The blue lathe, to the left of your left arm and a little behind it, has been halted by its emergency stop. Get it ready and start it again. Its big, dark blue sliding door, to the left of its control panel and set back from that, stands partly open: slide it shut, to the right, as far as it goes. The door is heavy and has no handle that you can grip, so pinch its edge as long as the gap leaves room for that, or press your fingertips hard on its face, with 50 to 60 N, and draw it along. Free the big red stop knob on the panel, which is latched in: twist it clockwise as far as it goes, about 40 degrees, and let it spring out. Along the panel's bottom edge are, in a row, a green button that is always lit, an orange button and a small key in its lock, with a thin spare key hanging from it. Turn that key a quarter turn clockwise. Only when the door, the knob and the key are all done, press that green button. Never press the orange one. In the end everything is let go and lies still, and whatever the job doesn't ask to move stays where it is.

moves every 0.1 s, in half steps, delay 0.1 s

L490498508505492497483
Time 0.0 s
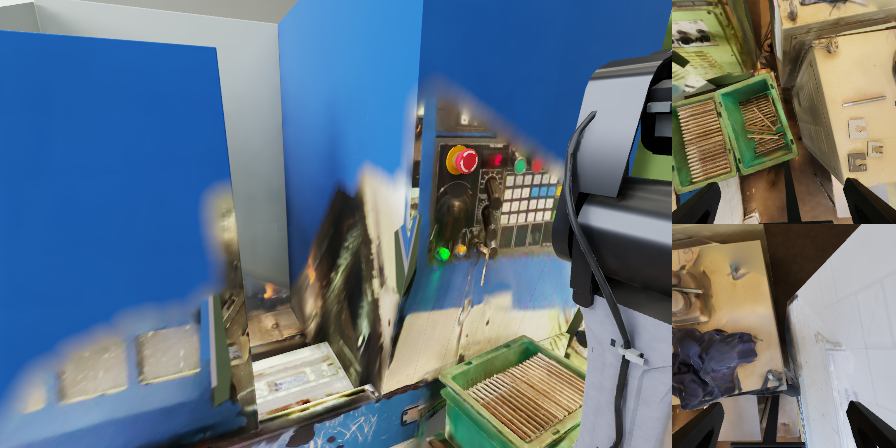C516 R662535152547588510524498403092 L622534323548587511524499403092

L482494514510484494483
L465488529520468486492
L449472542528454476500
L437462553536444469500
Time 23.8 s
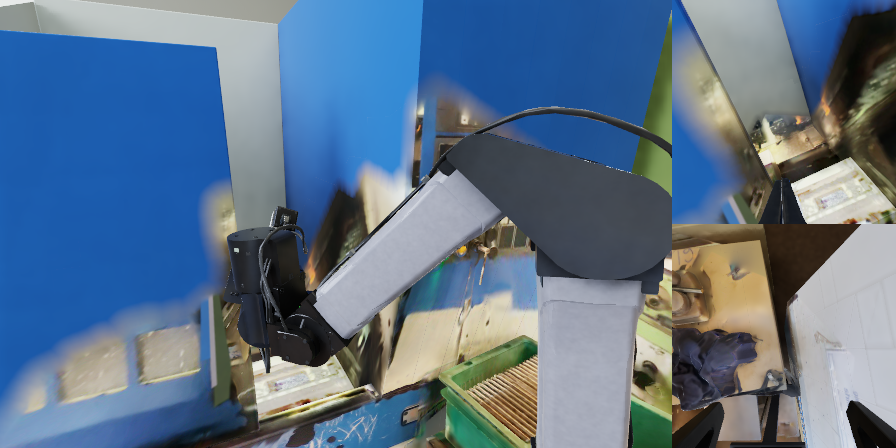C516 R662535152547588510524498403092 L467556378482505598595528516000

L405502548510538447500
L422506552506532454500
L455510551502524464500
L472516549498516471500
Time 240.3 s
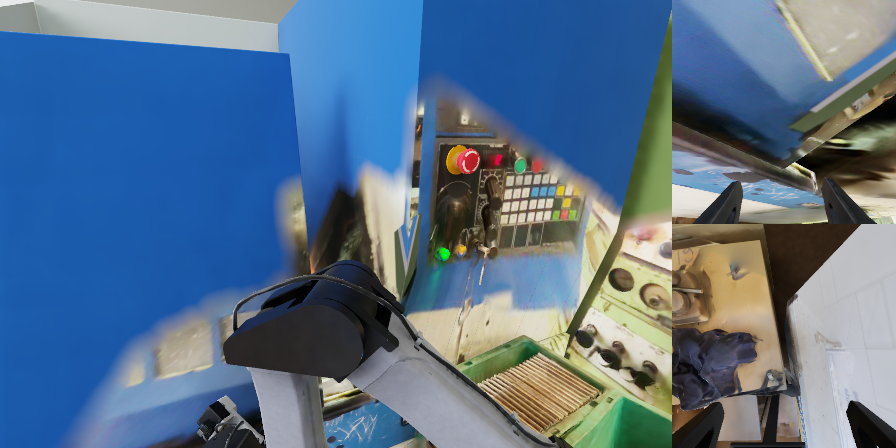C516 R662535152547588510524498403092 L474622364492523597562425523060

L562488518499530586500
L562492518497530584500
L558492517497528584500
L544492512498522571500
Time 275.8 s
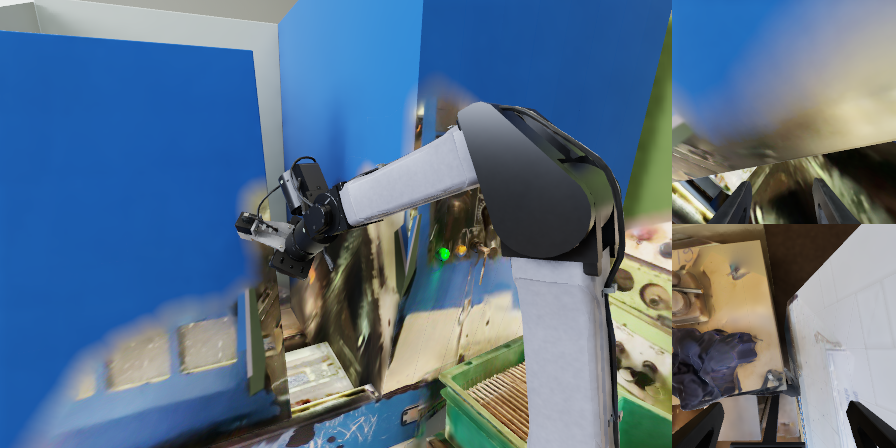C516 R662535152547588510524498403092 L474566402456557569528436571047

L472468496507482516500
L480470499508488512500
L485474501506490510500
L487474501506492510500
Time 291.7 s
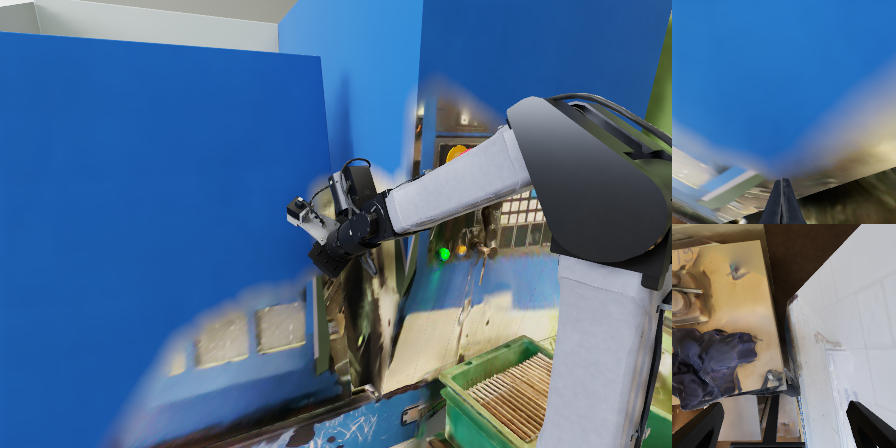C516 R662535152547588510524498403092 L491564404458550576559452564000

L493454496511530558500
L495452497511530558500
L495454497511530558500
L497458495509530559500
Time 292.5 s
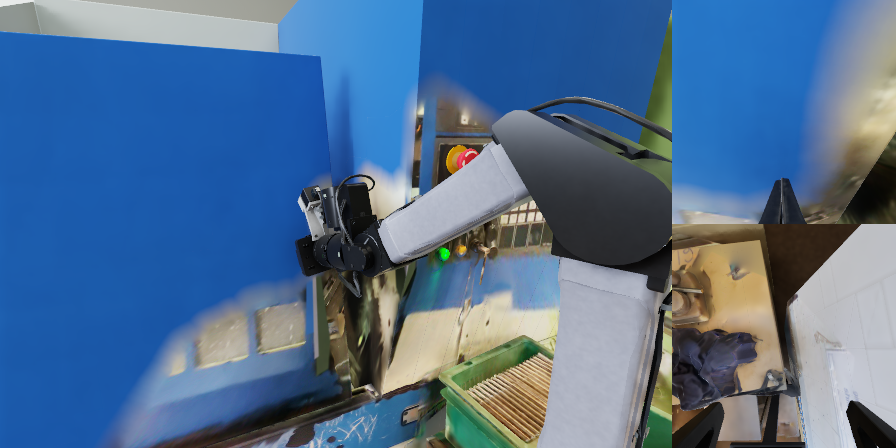C516 R662535152547588510524498403092 L486559403456528586587491548000

L504498519506516520500
L505494513506512512500
L509478506508510508500
L509474506511510507500
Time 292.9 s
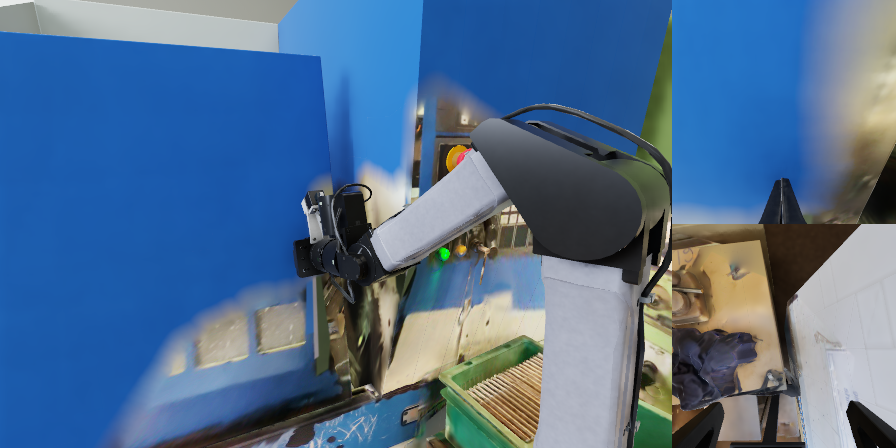C516 R662535152547588510524498403092 L485562405458526587590499544000

L509476506509510504500
L509476504509508504500
L508482502508506502500
L504486501506504501500
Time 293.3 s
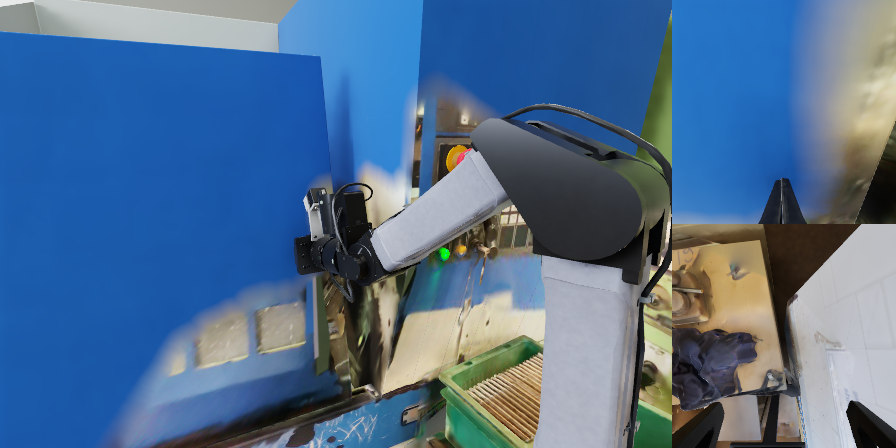C516 R662535152547588510524498403092 L486560406460524589591500541000

L502492498
L501496496
hold
hold
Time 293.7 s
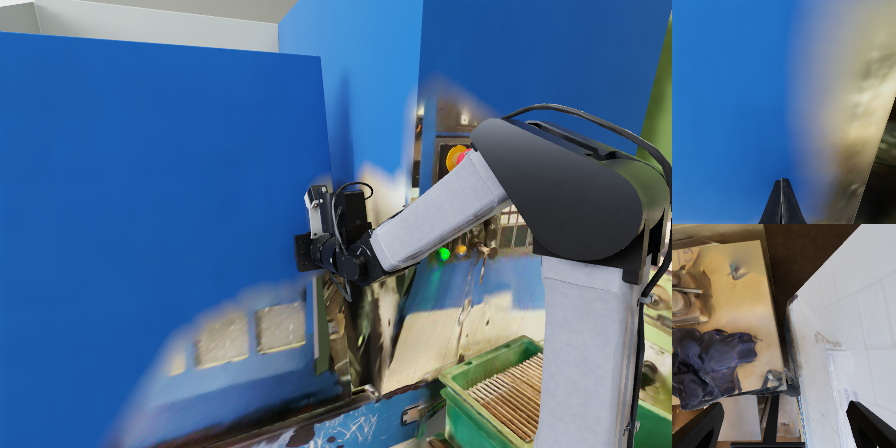C516 R662535152547588510524498403092 L486558407461521590592500540000

hold
hold
hold
hold
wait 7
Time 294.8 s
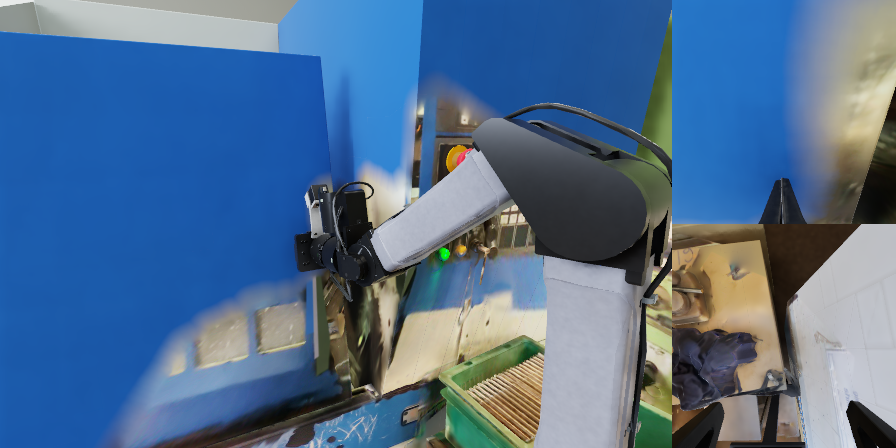C516 R662535152547588510524498403092 L486558406461521590592500540000

hold
L493504505
L487504511
L484506515
L485504519
L490512524498502498500
L495522530497506495500
L514544544494512492500
L536558557490520490500
L564568570489530487500
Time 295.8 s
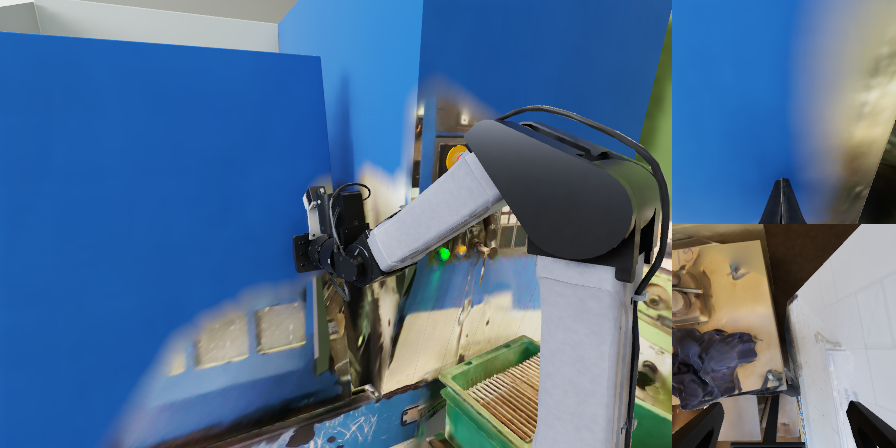C516 R662535152547588510524498403092 L485560407462522590592499539000

L590572582489540485500
L618578593489550483500
L645584603488560479500
L651582602488562479500
L655582603488564479500
L655582603488562479500
L657582604488562479500
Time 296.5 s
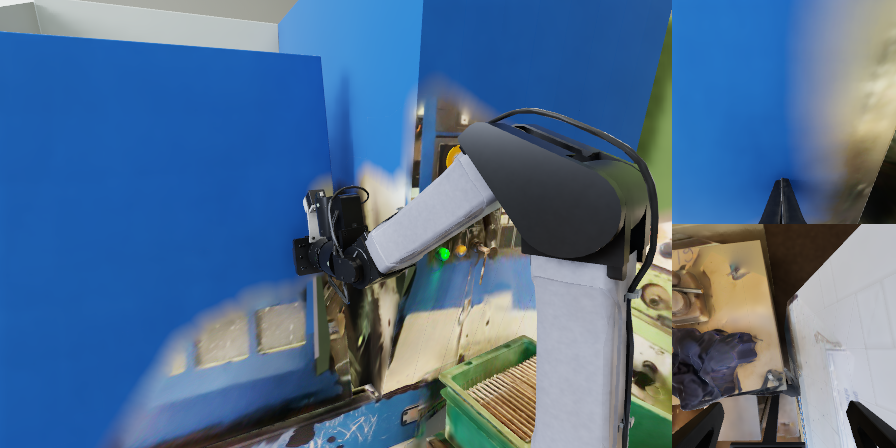C516 R662535152547588510524498403092 L486561408463523590592499539000

L657582604488560481500
L657582604488560481500
L657582604488560481500
L657582604488558481500
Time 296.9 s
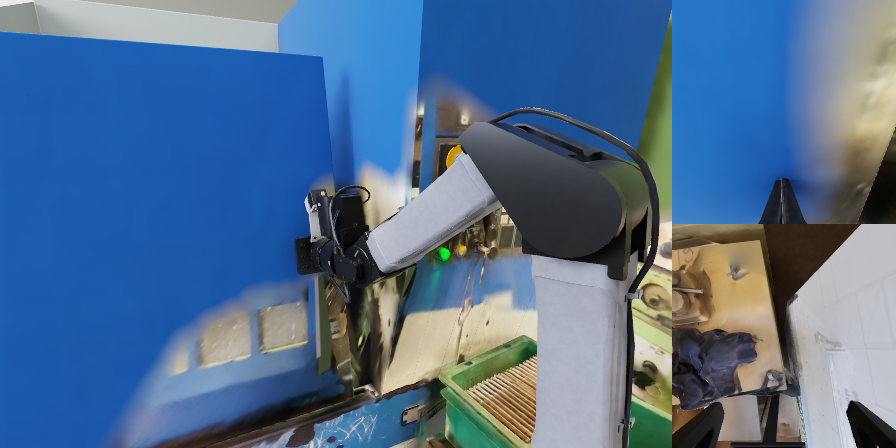C516 R662535152547588510524498403092 L487561408464523590593499538000

L657582604488558481500
L657582602488556481500
L655582601488556481500
L500500500500500500500
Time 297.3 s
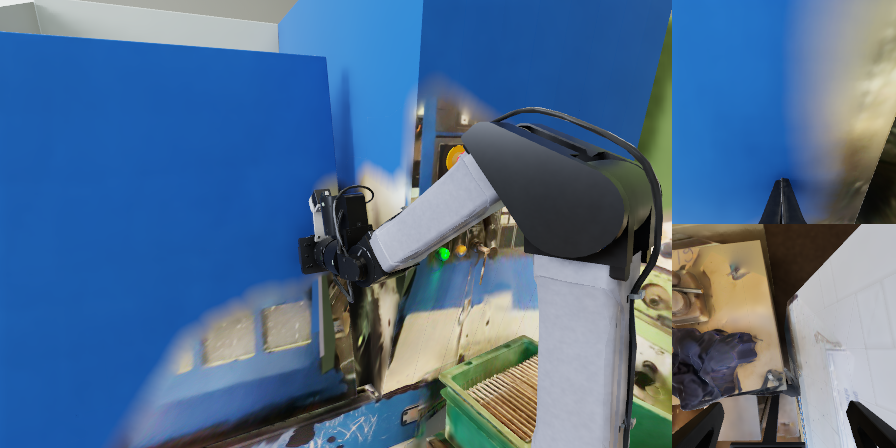C516 R662535152547588510524498403092 L490562409466524591594498535000

L500500500500500500500
L488498497
L491494502
L495494503
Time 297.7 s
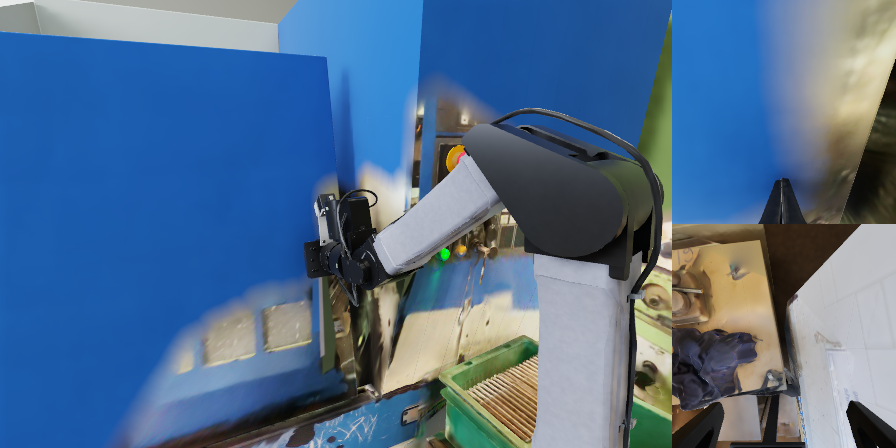C516 R662535152547588510524498403092 L491564409468526591594497534000

L499492506
L500492508
L502494509
L503490507505496505500
L503486505506488508500
L498488508506488508500
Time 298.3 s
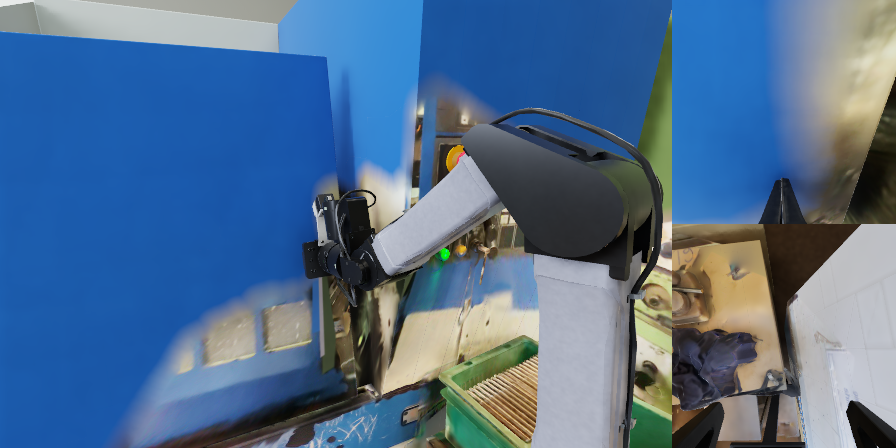C516 R662535152547588510524498403092 L491563409467525591594498535000

L498494510505490505500
L502500517503496503500
L508508520
L523522534500506498500
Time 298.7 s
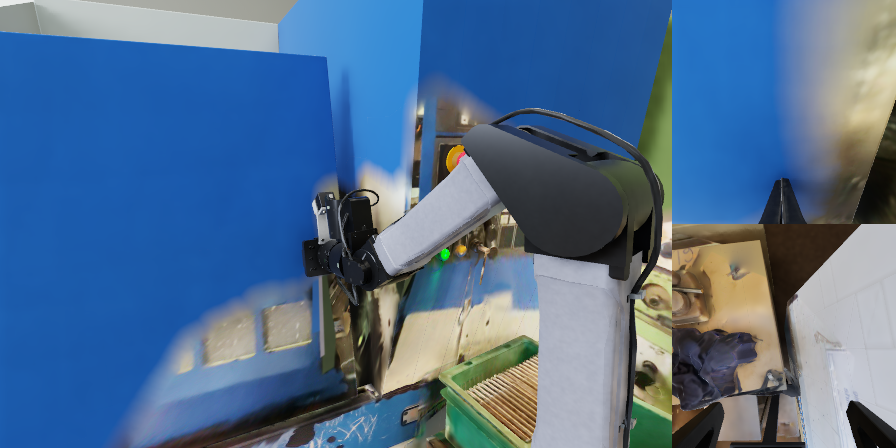C516 R662535152547588510524498403092 L490562409464523590593499537000

L536534547499512496500
L558548562495522493500
L582562580494530490500
L609566590494542488500
L635570601493552486500
L643570600493554486500
L649568602493556486500
L651568602493556486500
L651568602493556486500
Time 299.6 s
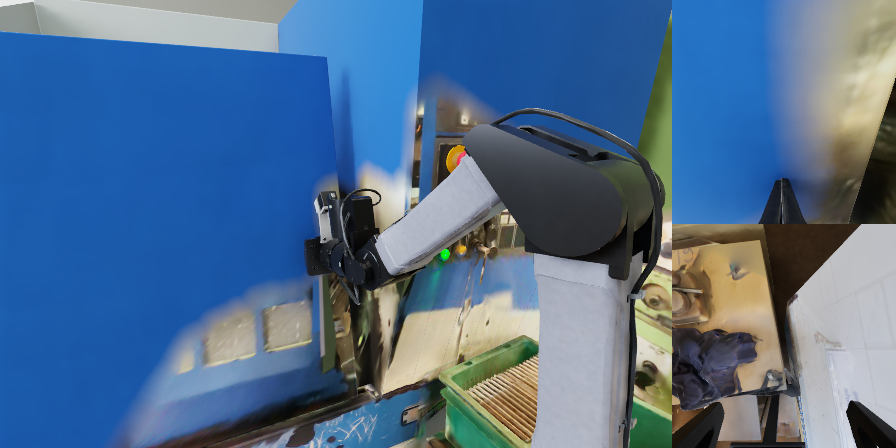C516 R662535152547588510524498403092 L491562410465523591593499537000

L500500500500500500500
L500500500500500500500
L491500494
L493500496
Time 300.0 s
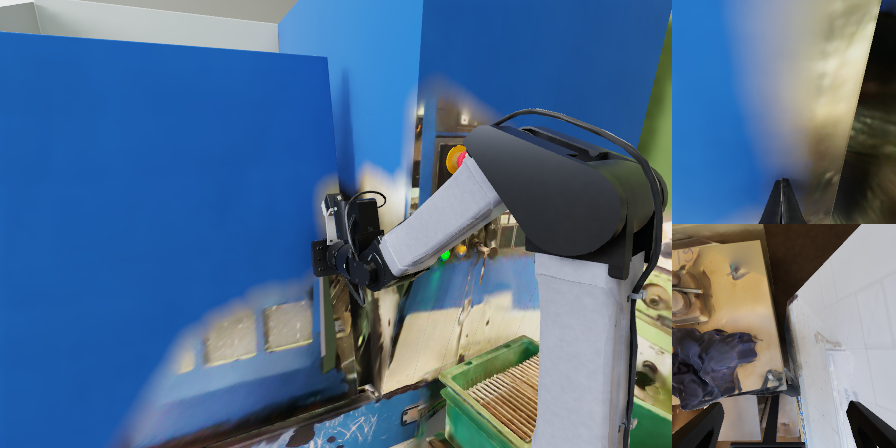C516 R662535152547588510524498403092 L495563411469524592595498533000

L495500497
hold
hold
hold
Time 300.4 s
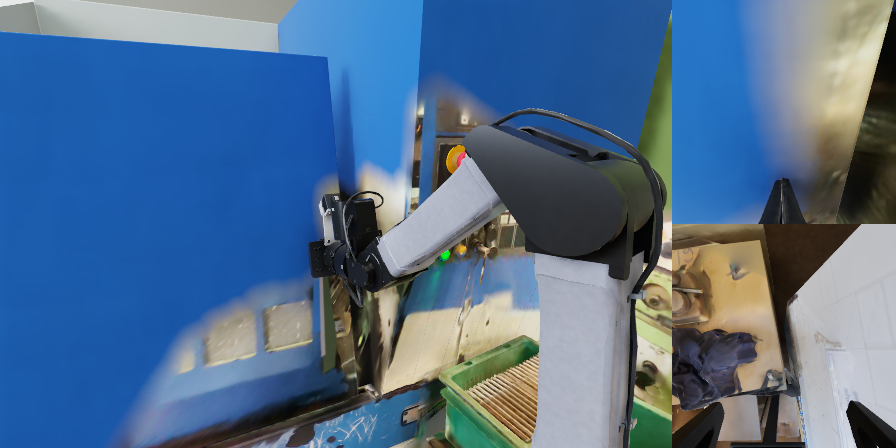C516 R662535152547588510524498403092 L494563410468523592594498533000

L506498493500498500500
L508496483500494502500
L503490478502488502540
L493486478502484502540
L481486485502484502538
L473490492500488500515
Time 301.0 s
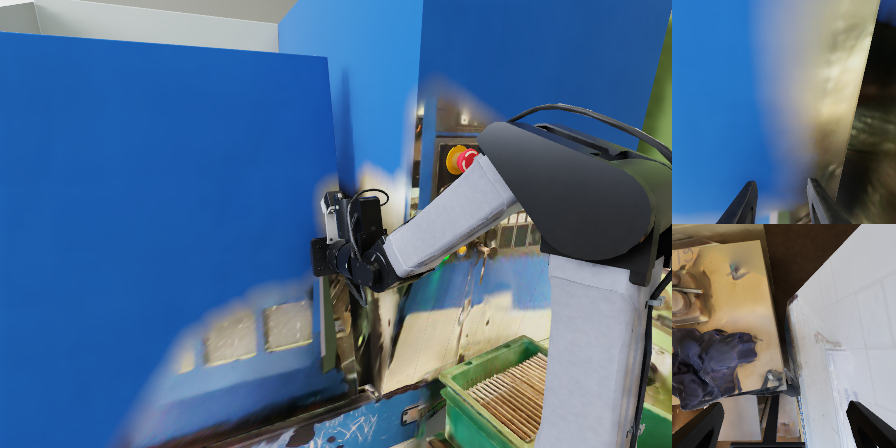C516 R662535152547588510524498403092 L494561408466522591593499535042

L478496499498490500508
L483498504498492500500
L484496507500494500500
L484496507500494500500
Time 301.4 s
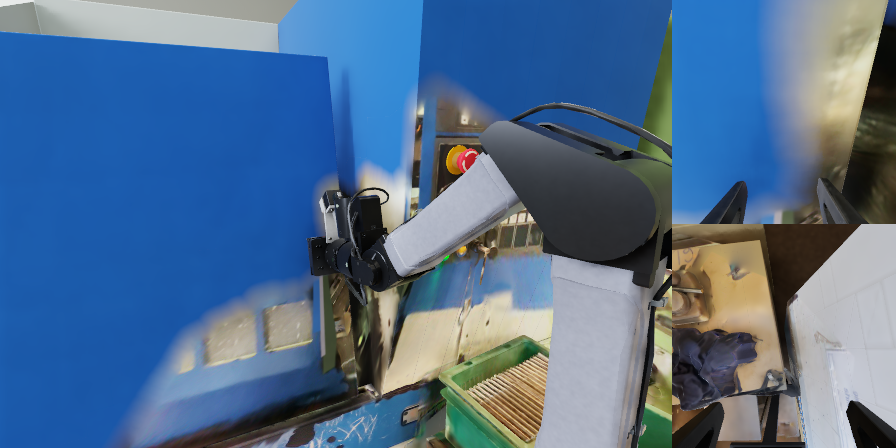C516 R662535152547588510524498403092 L493561407464522591593499537053

L485498505500494500500
L485498505500494500500
L485498505500494500500
L485498505500494500500
L487500505498494498500
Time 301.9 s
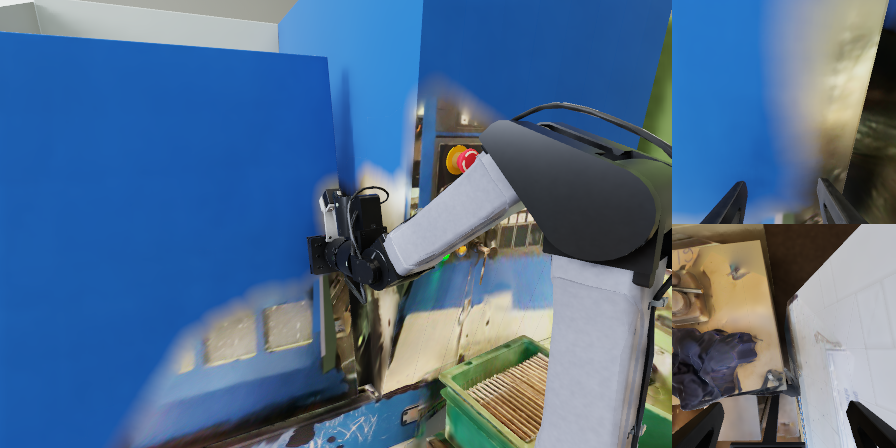C516 R662535152547588510524498403092 L493560408464521591593500537053

L489508504498494498500
L494514501497496497500
L496518499
L500514500
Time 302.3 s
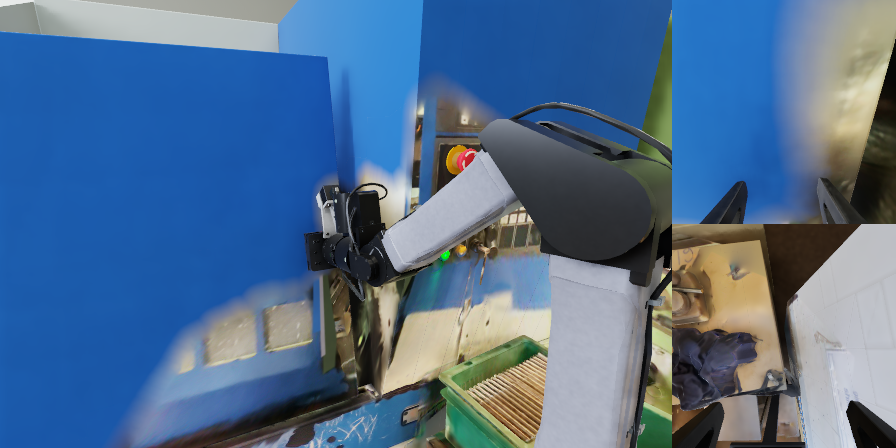C516 R662535152547588510524498403092 L491559408462521590592500539053

L502508500
L502504500
hold
hold
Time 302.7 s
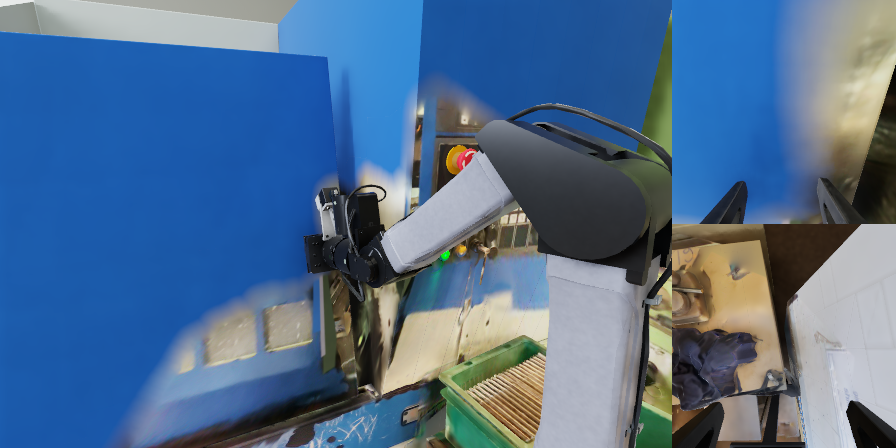C516 R662535152547588510524498403092 L491560408461522590592499540053

L498502508500502500500
L495500513500504500500
L494500517
L494494515
L501496515502506500500
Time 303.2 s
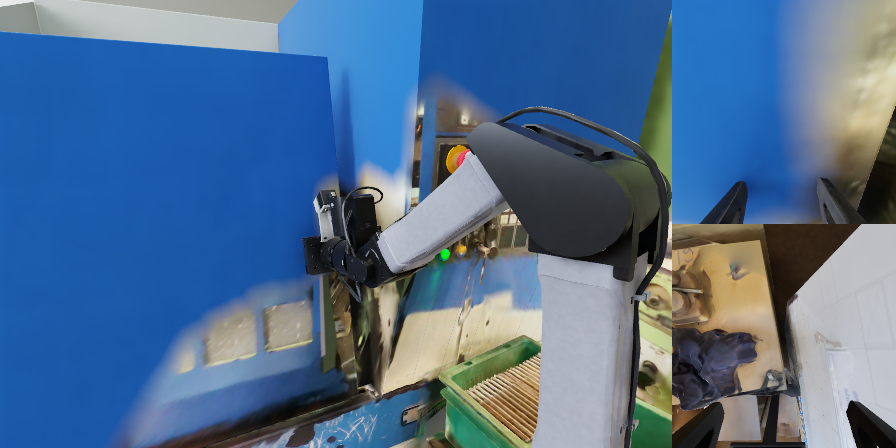C516 R662535152547588510524498403092 L490562409461523589592499540053

L508504518502506500500
L522520532498512498500
L537536545495518495500
L558554560492528490500
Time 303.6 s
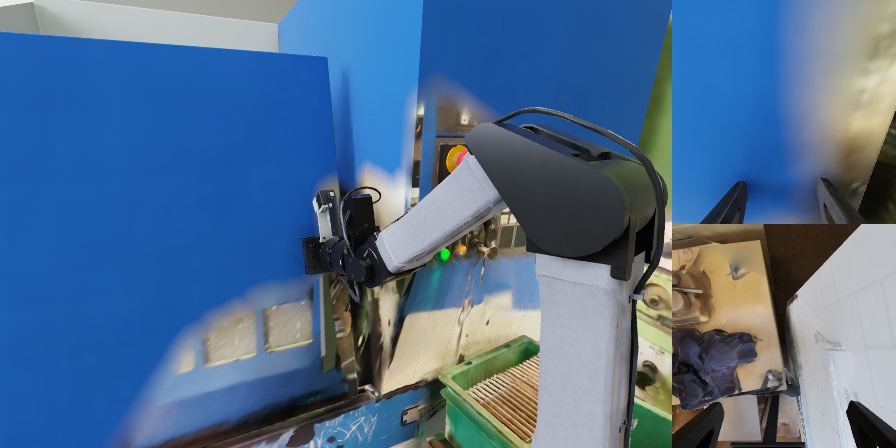C516 R662535152547588510524498403092 L490562410463523590592499539053

L585572577491536488500
L608576586489544487500
L632576594491554486500
L641572594491558484500
L648572595491560484500
L650572596491560484500
L650572596491558484500
L652572596491558484500
L654574599491558484500
L654578599489558483500
L656578599489558483500
L658578600489558483500
L660578600489558483500
L660578600489558483500
L660578600489556485500
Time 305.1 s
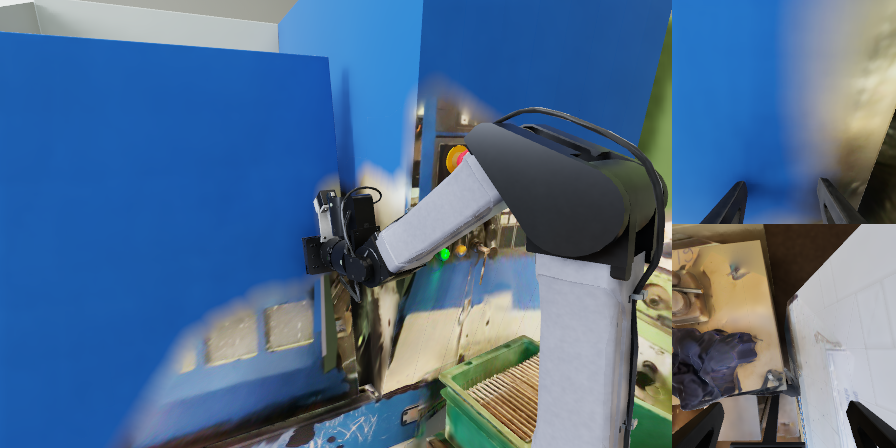C516 R662535152547588510524498403092 L491562410463523590592499538054

L660578600489556485500
L658578600489556485500
L500500500500500500500
L500500500500500500500
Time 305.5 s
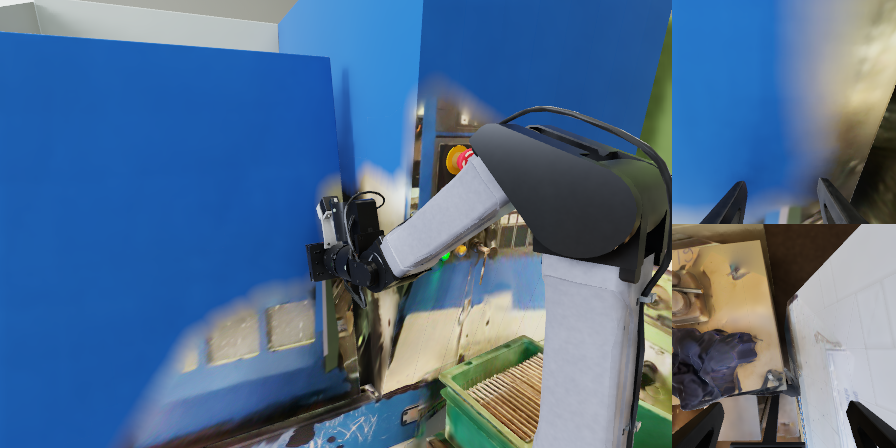C516 R662535152547588510524498403092 L493565409464527589592498538054

L495494485
L501496488
L504496491
L508496492
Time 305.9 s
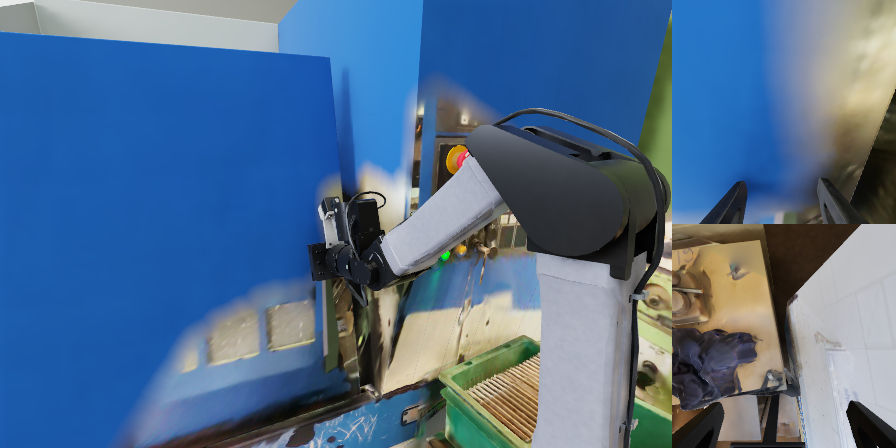C516 R662535152547588510524498403092 L493566410464527589592498538054

L510496494
L510496494
L510494494
L507490495
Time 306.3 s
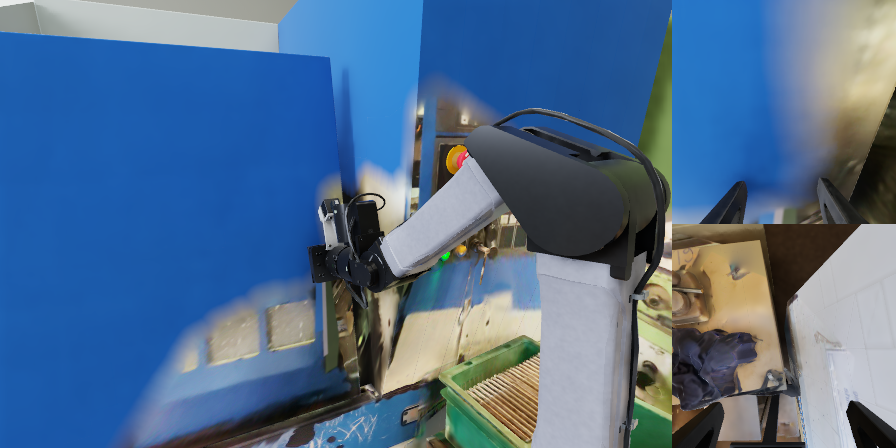C516 R662535152547588510524498403092 L494567409465528589593497538054

L504486499
L500486500
L500492500
L500496500
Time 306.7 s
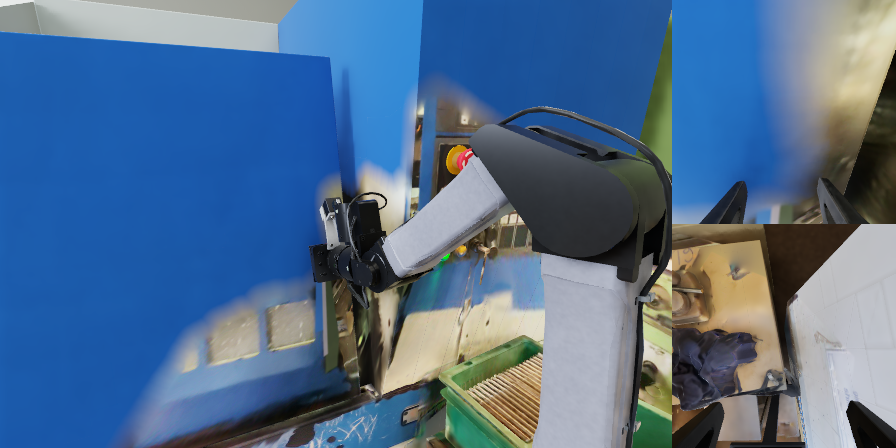C516 R662535152547588510524498403092 L494566409466528590593497536054

L500496500
hold
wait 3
L502496492502498502500
L506494483503496505500
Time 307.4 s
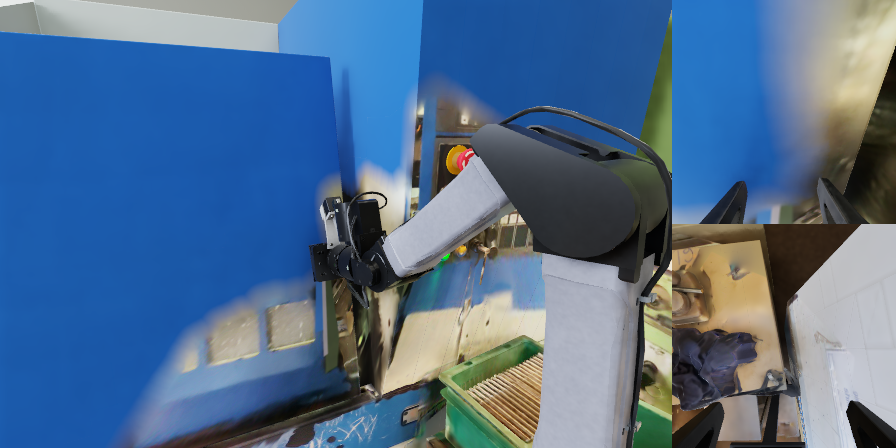C516 R662535152547588510524498403092 L494565409466527590593497536054

L499482485506492508500
L487468495510490510500
L480462508508492510500
L477466511506492508500
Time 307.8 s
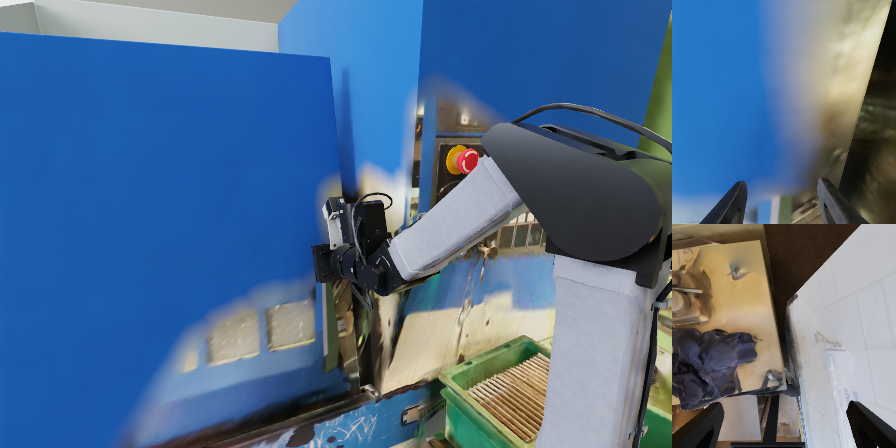C516 R662535152547588510524498403092 L495564406464525590593498537054

L478470514505494505500
L478470517505494505500
L478478514503494505500
L481486512502494502500
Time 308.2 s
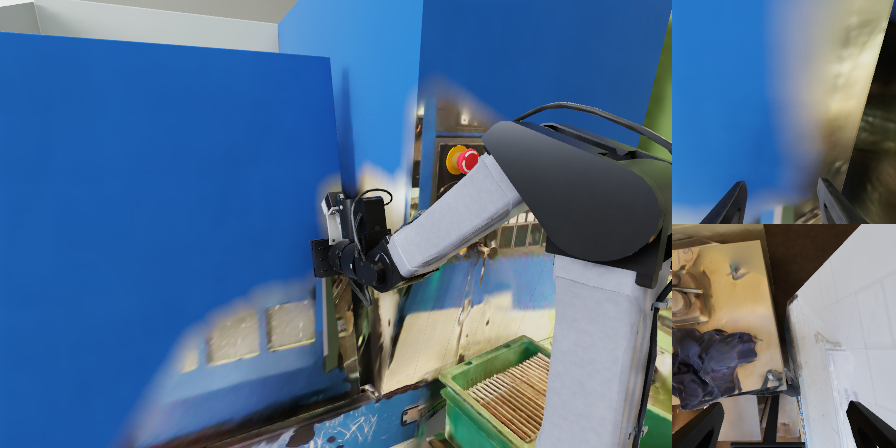C516 R662535152547588510524498403092 L495562407464523590593498538054

L482494508500494502500
L482494508500494502500
L484494509500494502500
L482494508500494502500
L486498507
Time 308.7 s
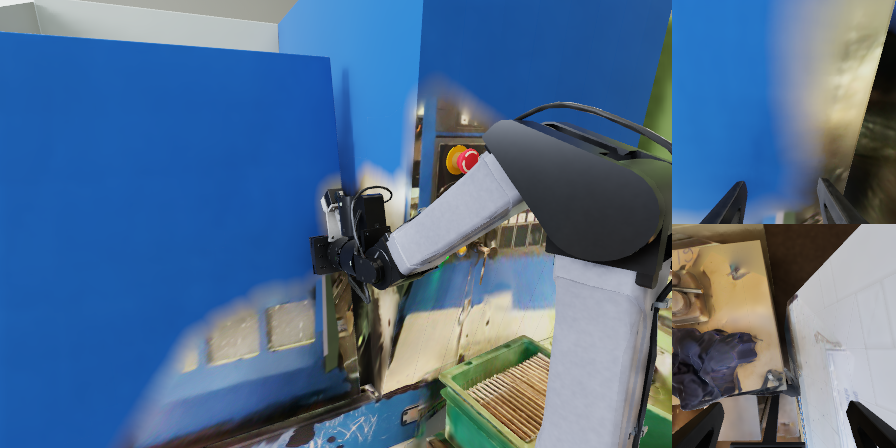C516 R662535152547588510524498403092 L494560408463521590592499538054

L491510504
L493520503
L498522502
L500514502
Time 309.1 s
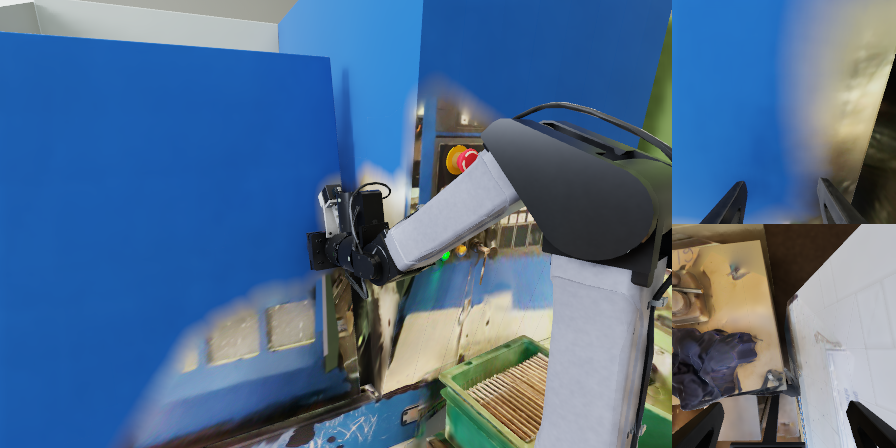C516 R662535152547588510524498403092 L492559409461521590592499540054

hold
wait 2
L498496508504502501500
L497496514503504503500
L496496518503504503500
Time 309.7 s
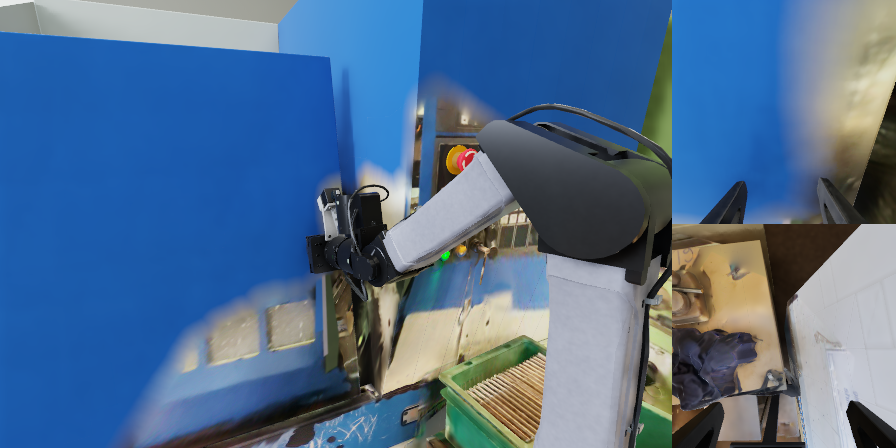C516 R662535152547588510524498403092 L492561409461523589592499540054

L496492516505504503500
L503494515505506503500
L508498520503508503500
L523510534502514500500
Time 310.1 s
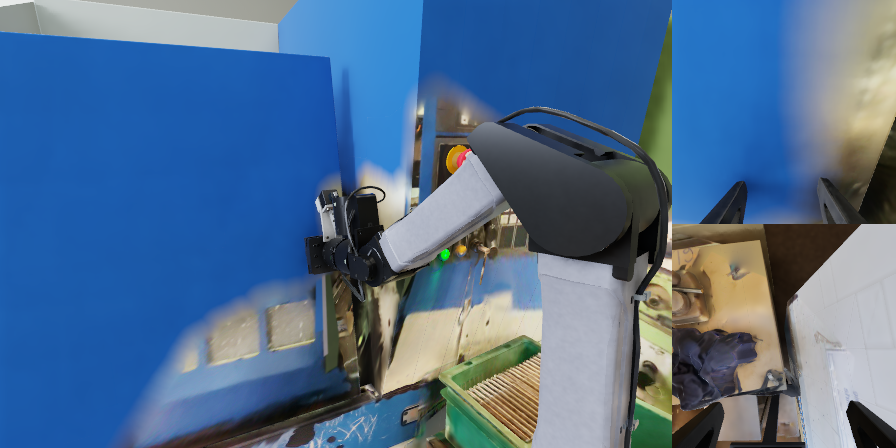C516 R662535152547588510524498403092 L491562410462523589592499540054

L536522549500518498500
L557538564499526496500
L582554582497536493500
L606556592498544491500
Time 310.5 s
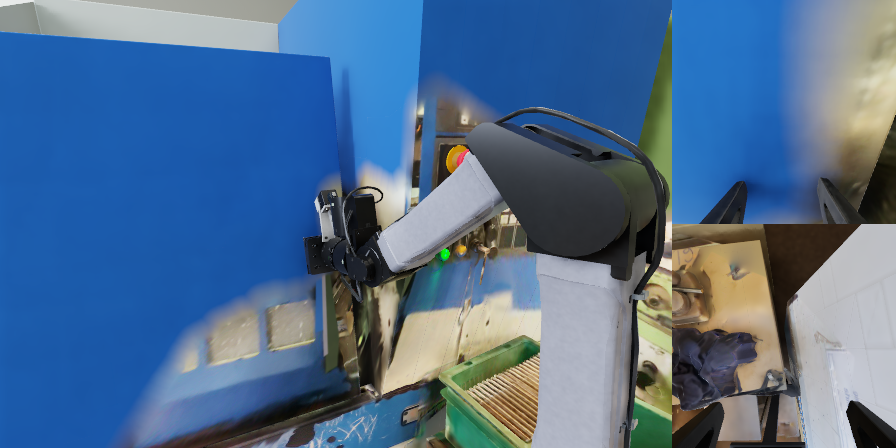C516 R662535152547588510524498403092 L491562410463523590592498538054

L633560602498556489500
L643558602498558489500
L651558604498560489500
L651558604498560489500
L651558604498560489500
L653558605498560489500
L654558607498560489500
L656558607498560489500
L656558607498558489500
L658558608498558489500
L658558608498558489500
L658556608496558489500
L656556605496558489500
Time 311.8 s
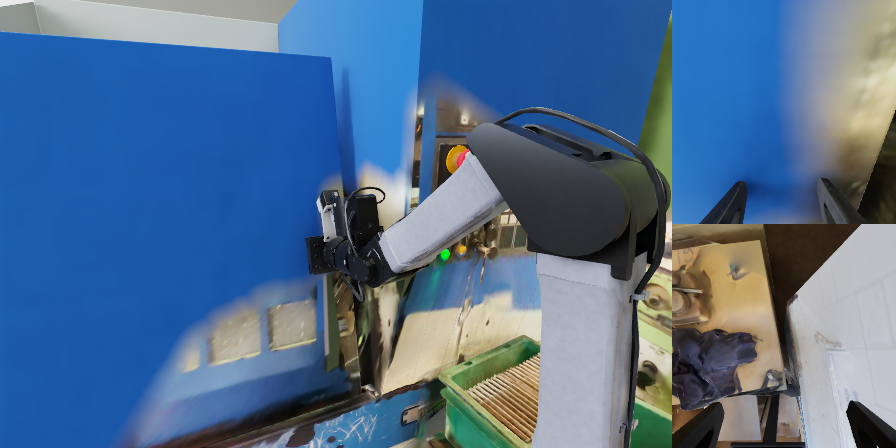C516 R662535152547588510524498403092 L492562411463523590592498538054

L656556605496558489500
L654556605496558489500
L654556605496558489500
L653556605496556489500
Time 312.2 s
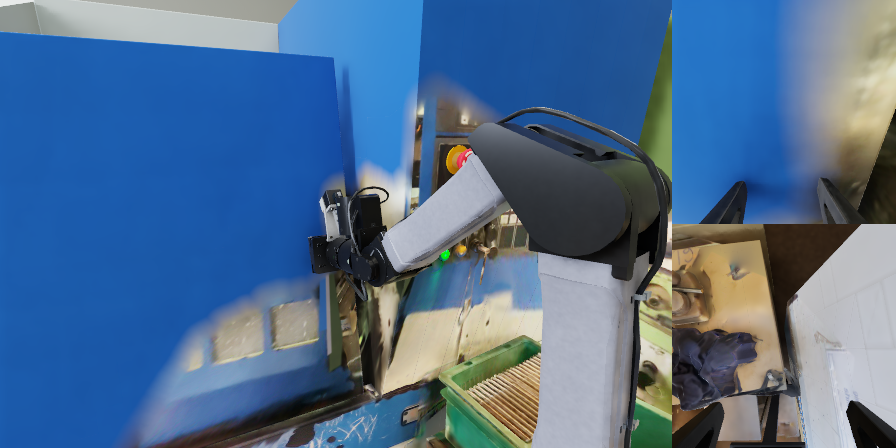C516 R662535152547588510524498403092 L493562411463523590592499538054

L653556605496556489500
L653556605496556489500
L651556604496556489500
L651556604498556489500
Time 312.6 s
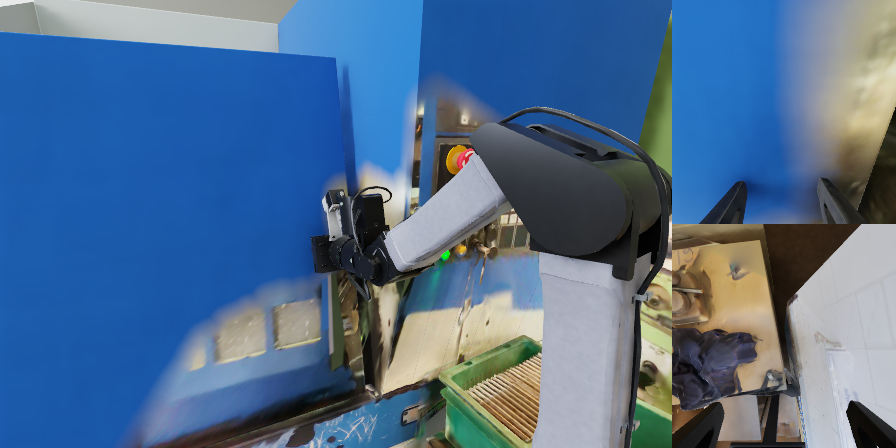C516 R662535152547588510524498403092 L495562412463523590592499538054

L649556602498556489500
L647556601498556489500
L647556601496556489500
L647556601496556489500
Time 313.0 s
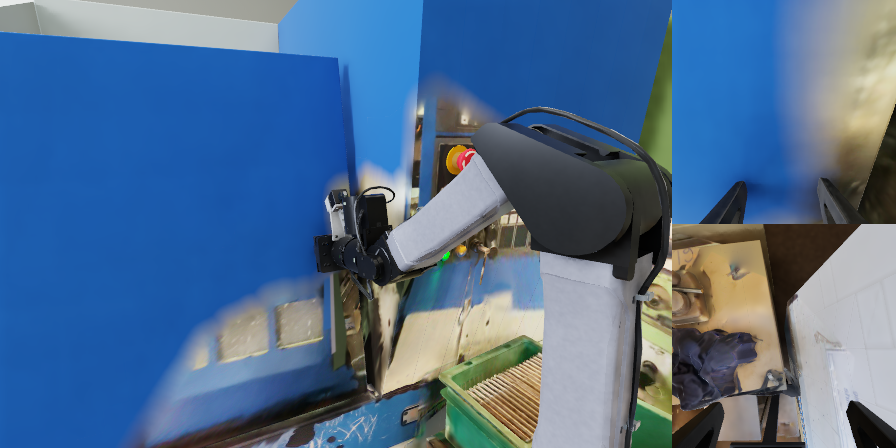C516 R662535152547588510524498403092 L496562412463523590592499538054

L647556601497554487500
L647556601497554487500
L647556601497554487500
L645556601497554487500
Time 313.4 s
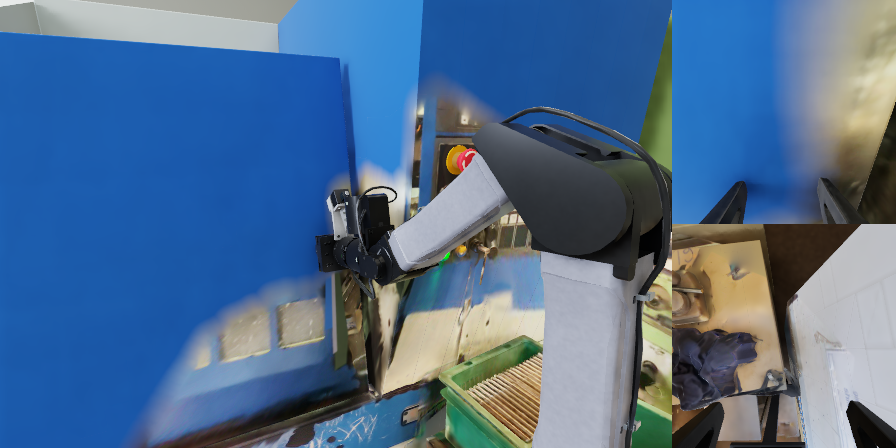C516 R662535152547588510524498403092 L497562412463523590592500538054

L593542577498536491500
L541530553499518496500
L520516531500508498500
L501494513504498501500
L499490504504498501500
L501484496506498501500
L504482482
L509480471
L512480474
L514480476
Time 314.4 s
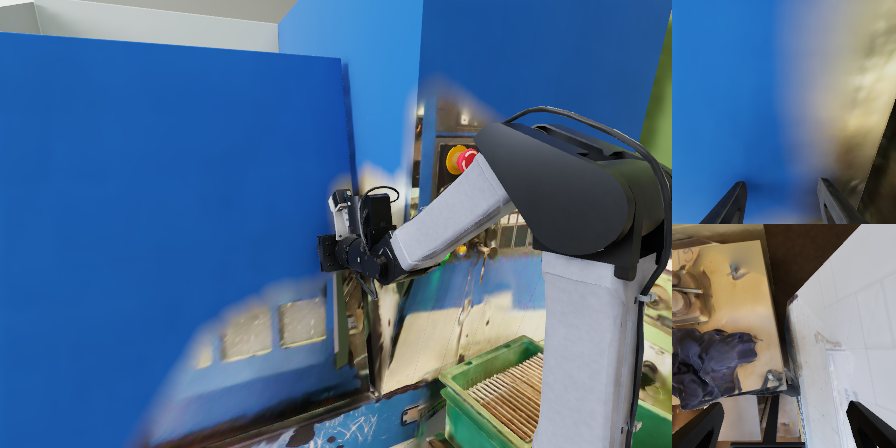C516 R662535152547588510524498403092 L498562412463523590592500538054

L510482482
L510486484
L510488484
L507486487
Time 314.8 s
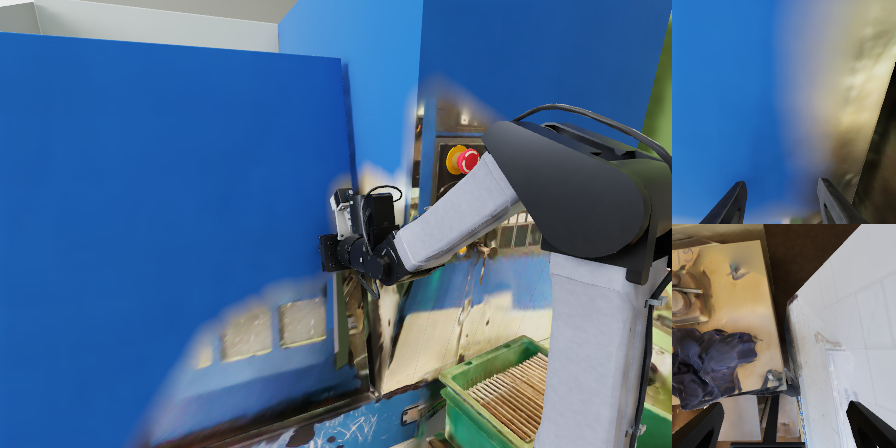C516 R662535152547588510524498403092 L498561411463522590592500538054

L504488493
L502494498
hold
hold
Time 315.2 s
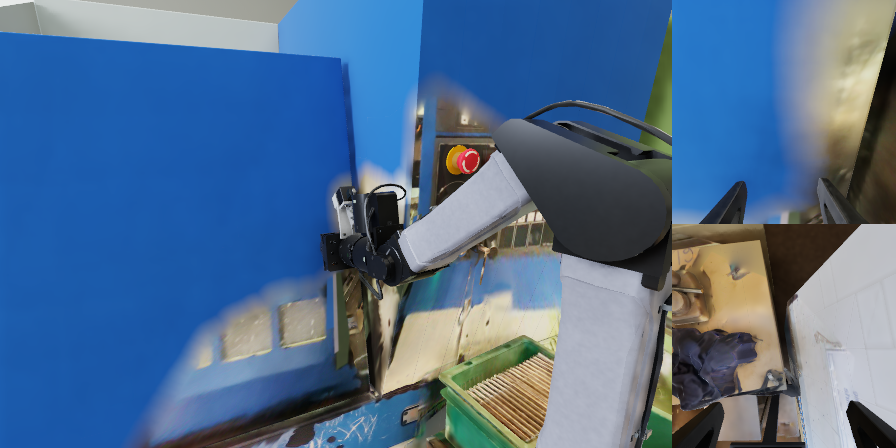C516 R662535152547588510524498403092 L499560409463521590592500538054

hold
hold
hold
hold
